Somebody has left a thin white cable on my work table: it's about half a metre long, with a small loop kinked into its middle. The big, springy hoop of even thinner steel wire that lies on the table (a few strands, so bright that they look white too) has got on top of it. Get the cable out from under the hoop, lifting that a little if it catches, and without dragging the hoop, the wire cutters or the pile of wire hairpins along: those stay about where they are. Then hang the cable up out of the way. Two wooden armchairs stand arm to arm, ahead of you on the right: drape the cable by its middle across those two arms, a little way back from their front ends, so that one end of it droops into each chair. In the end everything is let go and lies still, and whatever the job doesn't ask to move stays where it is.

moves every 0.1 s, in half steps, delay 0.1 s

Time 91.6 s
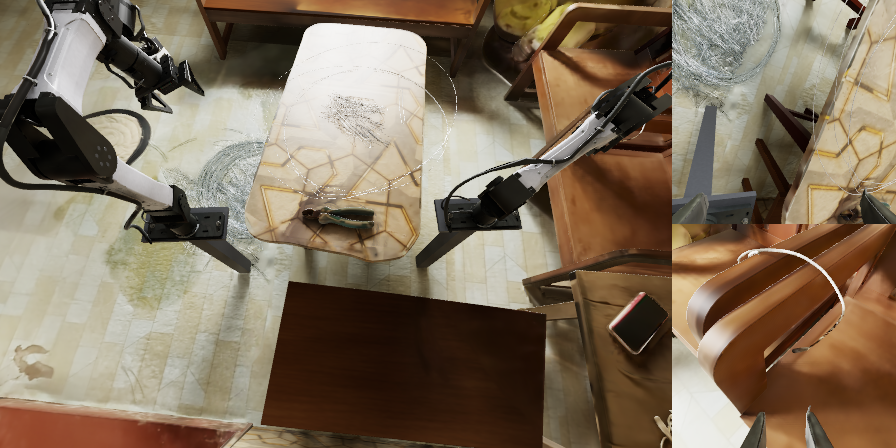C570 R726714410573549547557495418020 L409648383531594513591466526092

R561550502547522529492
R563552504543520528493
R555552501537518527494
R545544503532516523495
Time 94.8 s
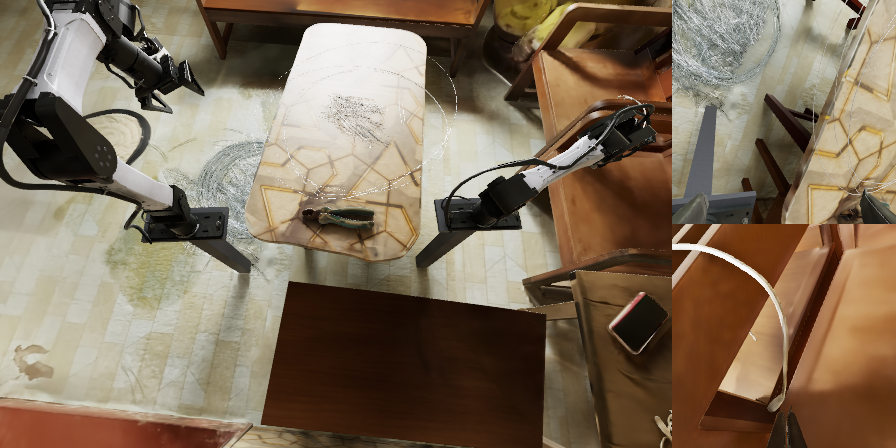C570 R746732412571548552531544416000 L409648383531594513591466526092

hold
hold
hold
hold
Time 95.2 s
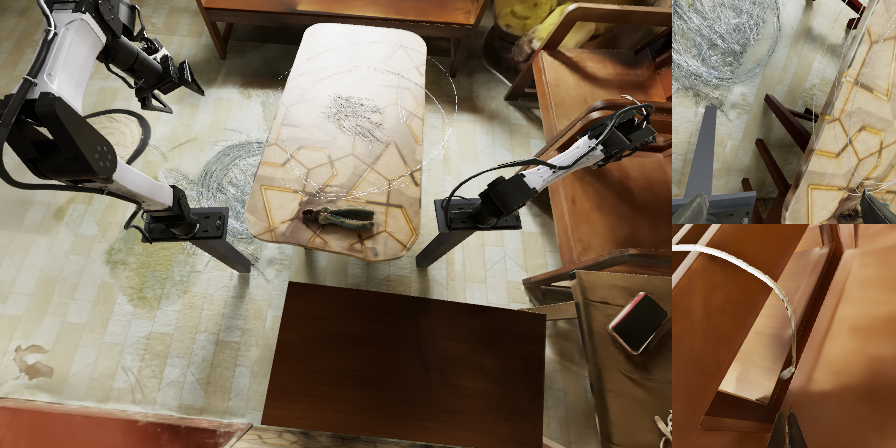C570 R746732412571548552531544416000 L409648383531594513591466526092

hold
hold
hold
hold
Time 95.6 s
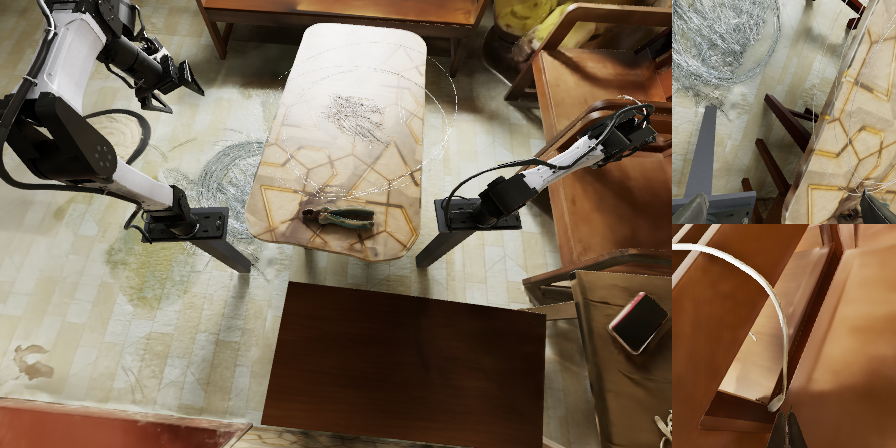C570 R746732412571548552531544416000 L409648383531594513591466526092

hold
hold
hold
hold
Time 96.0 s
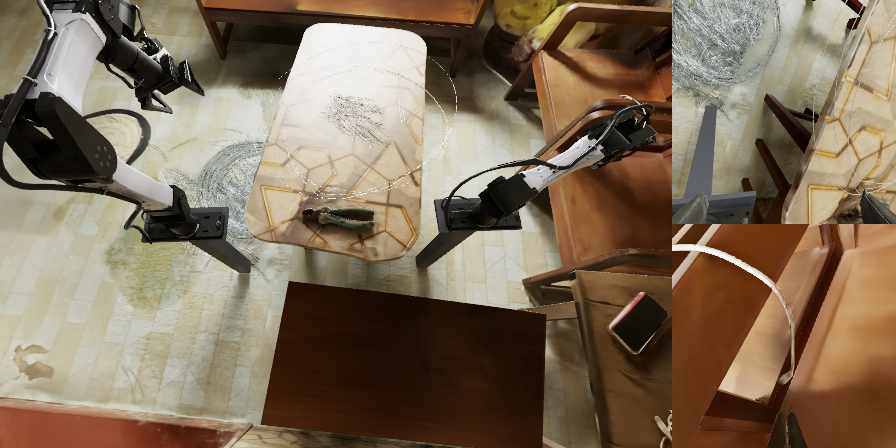C570 R746732412571548552531544416000 L409648383531594513591466526092

hold
hold
hold
hold
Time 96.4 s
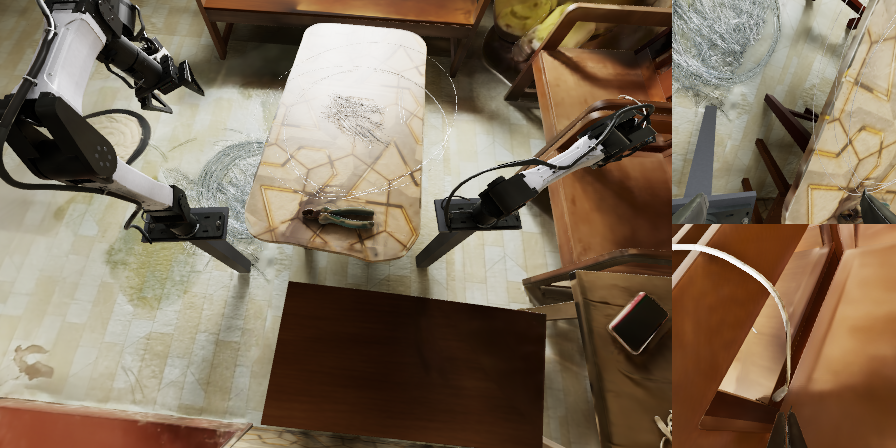C570 R746732412571548552531544416000 L409648383531594513591466526092

hold
hold
hold
hold
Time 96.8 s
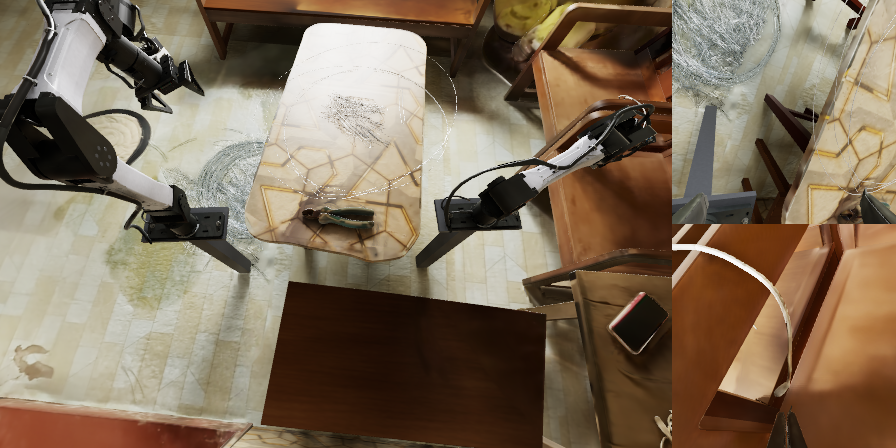C570 R746732412571548552531544416000 L409648383531594513591466526092

hold
hold
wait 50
R509504507
R520508513
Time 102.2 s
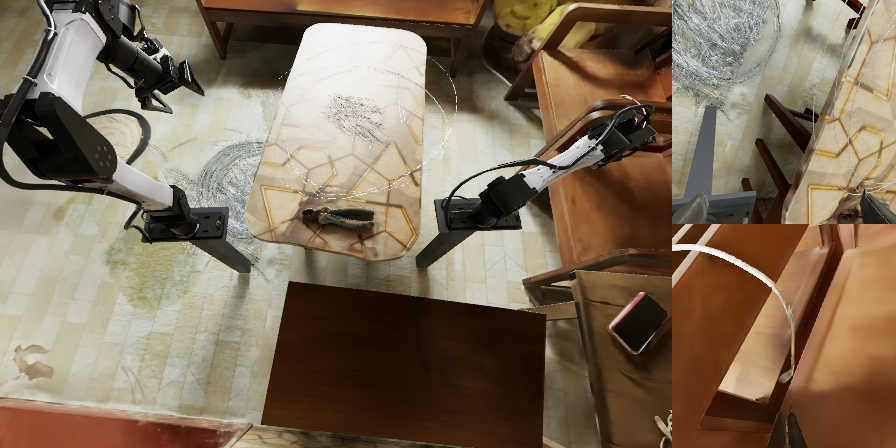C570 R746732412571548552531544416000 L409648383531594513591466526092

R525512516
R523518517
R518516513
R516512510
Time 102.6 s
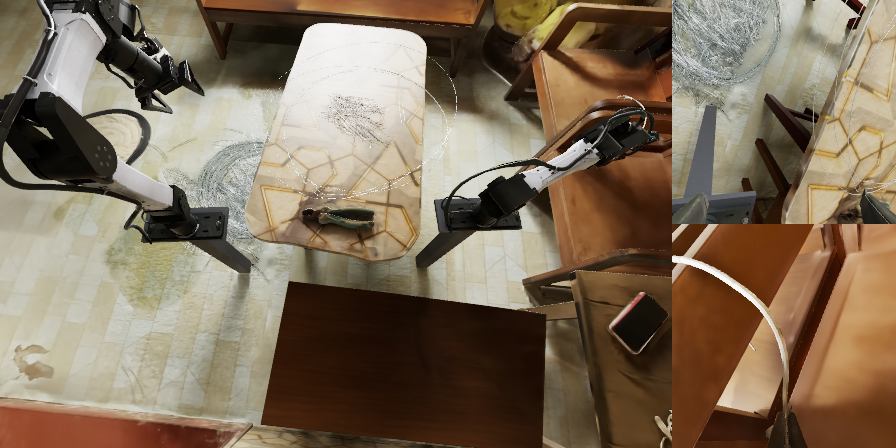C570 R750733415571548552531544416000 L409648383531594513591466526092

R511508506
R509508505
R507512505
R507514503
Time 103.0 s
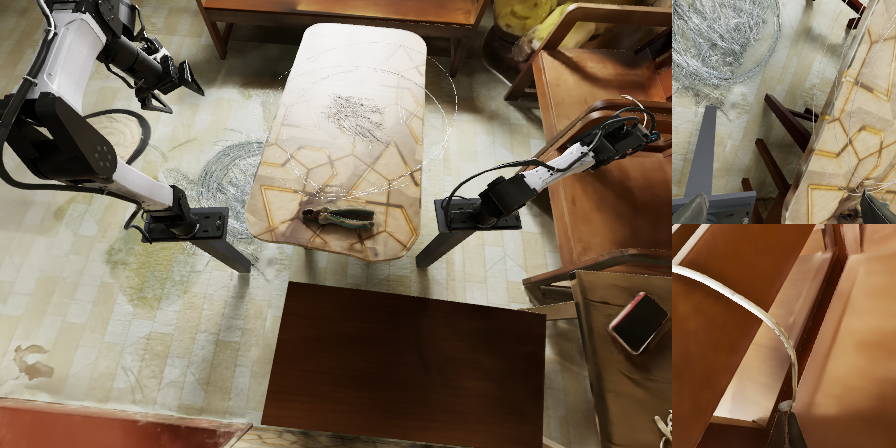C570 R753734416571548552531544416000 L409648383531594513591466526092

R506514501
R506512501
R507510503
R507508503
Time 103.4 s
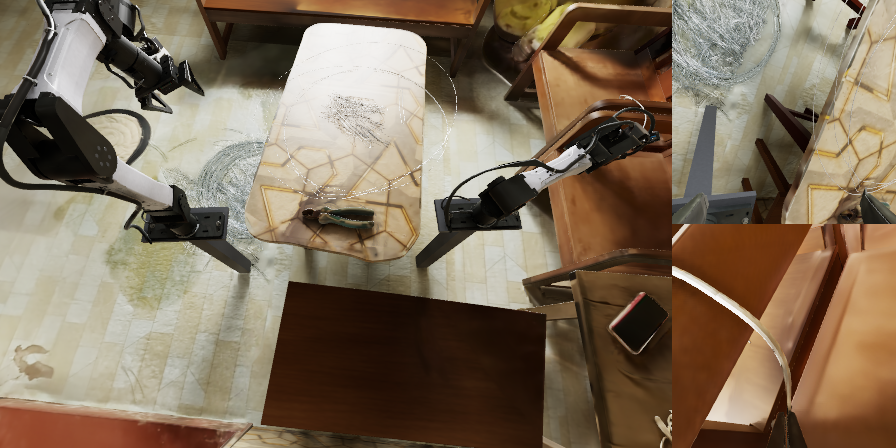C570 R754735416571548552531544416000 L409648383531594513591466526092

R504510501
R504510501
R504510501
R504510499
